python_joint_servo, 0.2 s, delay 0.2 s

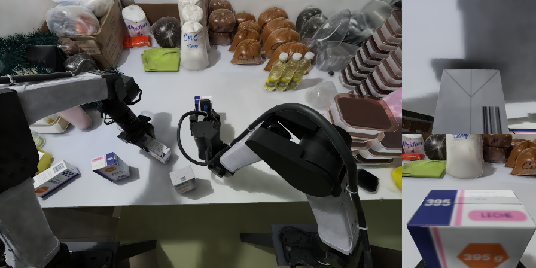R joints 49 132 57 60 46 8, 440 -45 64, 99 -2 -17, -1 -100 2, 60. L joints -13 124 90 -67 27 -69, 326 149 46, -28 -38 -88, 82 -58 -1, 35. Camera 55 -7 563, 50 -4 -86, -7 -100 0
right.servo_j([0.857, 2.300, 1.001, 1.054, 0.807, 0.148])
right.gripper.move(0.060)
left.servo_j([-0.233, 2.164, 1.579, -1.176, 0.469, -1.200])
left.gripper.move(0.035)

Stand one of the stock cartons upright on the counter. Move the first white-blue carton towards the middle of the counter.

right.servo_j([0.855, 2.287, 1.011, 1.081, 0.843, 0.139])
right.gripper.move(0.049)
left.servo_j([-0.236, 2.153, 1.588, -1.178, 0.510, -1.232])
left.gripper.move(0.024)
